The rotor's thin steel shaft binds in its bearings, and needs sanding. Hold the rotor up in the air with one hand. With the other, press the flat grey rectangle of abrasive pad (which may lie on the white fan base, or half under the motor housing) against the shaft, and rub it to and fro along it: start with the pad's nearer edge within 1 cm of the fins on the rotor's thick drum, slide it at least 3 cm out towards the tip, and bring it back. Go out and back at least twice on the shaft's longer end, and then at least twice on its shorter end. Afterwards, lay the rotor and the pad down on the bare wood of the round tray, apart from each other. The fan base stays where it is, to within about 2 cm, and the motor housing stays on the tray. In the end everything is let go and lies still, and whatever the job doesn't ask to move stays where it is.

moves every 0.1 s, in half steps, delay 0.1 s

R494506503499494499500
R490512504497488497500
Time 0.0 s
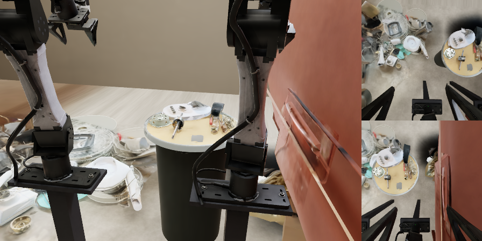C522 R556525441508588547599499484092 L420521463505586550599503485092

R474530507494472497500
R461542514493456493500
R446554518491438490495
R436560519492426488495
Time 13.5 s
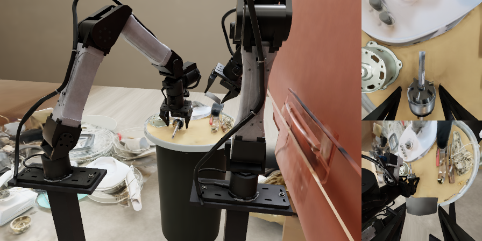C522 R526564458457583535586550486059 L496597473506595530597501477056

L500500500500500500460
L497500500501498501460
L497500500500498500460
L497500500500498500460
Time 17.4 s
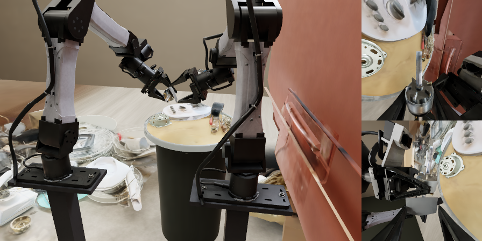C522 R493563465413543523545589505059 L491569475575566499566425495042

R485540522 L523482487500508492490
R487536512 L528480483499510490490
R487532507496496496490 L531478477498512489490
R488532505496498496490 L531478477496512487490
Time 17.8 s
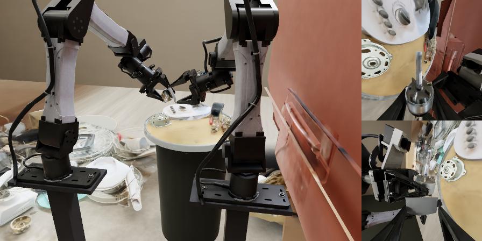C522 R492565468411541522543590507059 L489570477574567501567426495042

R490530504496498496490 L532478476496512487490
R489532502496498496490 L532478476496512487490
R489532502496498496490 L532478476496512487490
R489532502496498496490 L532478476496512487490
R489532502496498496490 L532478476496512487490
R485532489493500493490 L532478476496512487490
R483532475489500491490 L532478476496512487490
R477532448483504488490 L532478476496512487490
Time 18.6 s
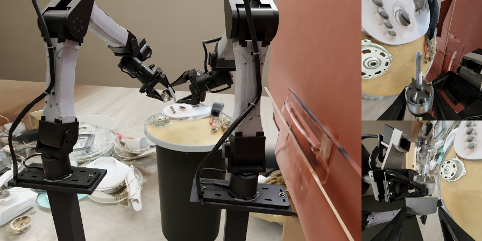C522 R492564468412541522543590506059 L489569477574567502567426495042

R471530421478506485490 L534478474496512487490
R468532412474506486490 L532480479498512489490
R462536415472502490490 L525482485500510492490
R464542438476494498490 L522486491502506493490
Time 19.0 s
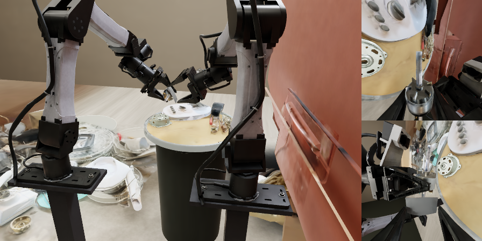C522 R490563462417549527551586501059 L492568475577564497564423494042

R490538474486496499490 L506498500
R493538498491490505490 L504498504
R496540520497488508490 L503498503
R500540535502484511490
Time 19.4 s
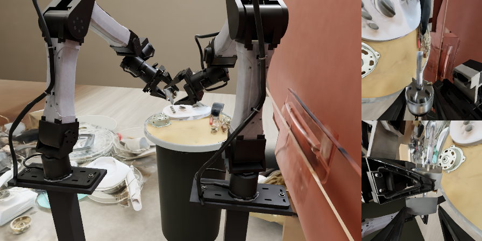C522 R489564461417549525550586499059 L493567475577563497563423491042

R504538545507484510490 L503496492494500497490
R503530541510488507490 L508492488492504494490
R499524531510488505490 L509492486493504493490
R498520521508492500490 L511490482493506493490
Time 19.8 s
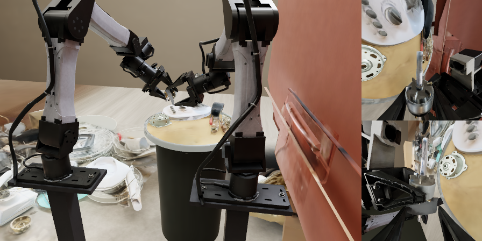C522 R490566467412543521544590502059 L492568477576565501565425492042

R499522517507496496490 L512492478490508493490
R501522513506498495490 L514492474490508493490
R501522513504498496490 L514492474490508493490
R501524513504498496490 L514494474490508493490
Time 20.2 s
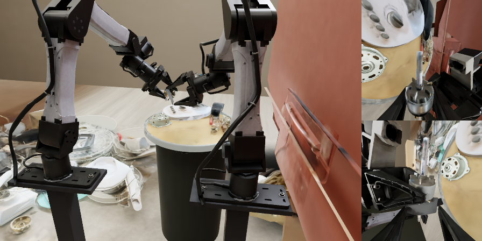C522 R490566467411541520543590504059 L492568478575566502565425492042

R501524513504500496490 L514494474490508493490
R501524513504500496490 L514494474490508493490
R501524513503500494490 L514494474490508493490
R501524513503500494490 L514494474490508493490
R501524513503500494490 L515494472490508493490
R499524493500502492490 L515494472490508493490
R495522474496504490490 L515494472490508493490
R489522447489506485490 L515494472490510493490
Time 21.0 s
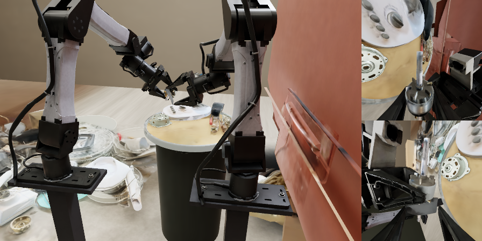C522 R490566467411541520543590505059 L492567478576565502565425492042

R483520423484508482490 L512496475492508494490
R477524416479508484490 L508500485496506498490
R471526410475504488490
R465532409473498495490 L497504508
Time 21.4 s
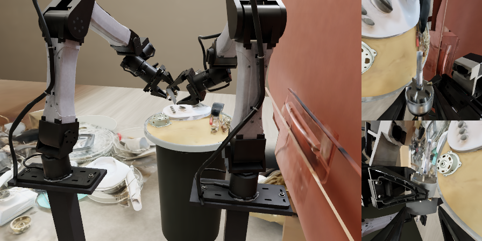C522 R491564462418550528552586500059 L494566473578562494562421493042

R464536411476494500490 L495504515506496503490
R469542417477492502490 L492506518506494503490
R472542422479490503490 L491506519504492504490
R474542431481490503490 L489506518504492504490
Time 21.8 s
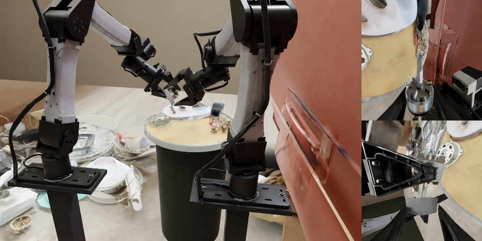C522 R489563454420553529554584496059 L495566472579561493561421492042

R474542434481488503490 L491508517503492506490
R475540444481488503490 L489508515503492506490
R477540451481488503490 L490508512501494504490
R478540452481488503490 L490508512501494504490
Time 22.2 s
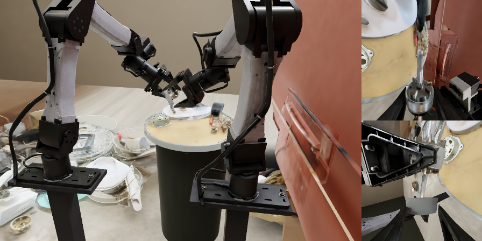C522 R489563452420553529554584495059 L495566472579561494561421491042

R478538452483488505490 L490508512501494504490
R478538452483488505490 L490508512501494504490
R478540452483488505490 L490508512501494504490
R476538454483488505490 L490508512501494504490
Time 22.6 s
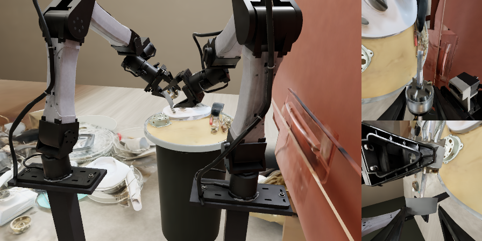C522 R489563451420553529554584495059 L495566473579561494561421491042

R476538454484488504490 L490508512501494504490
R481538471484486504490 L490508512501494504490
R483538488484486504490 L490508512501494504490
R487538512487484507490 L490508512501494504490
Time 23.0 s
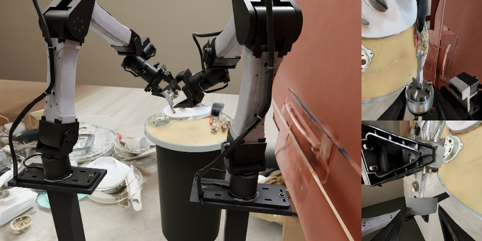C522 R489563452420553529554584494059 L495566473578562494561421491042

R493534531493484507490 L493504507
R498532540500484508490
R504530548508486509490 L502500487492502497490
R505526547512486508490 L506496483490504495490
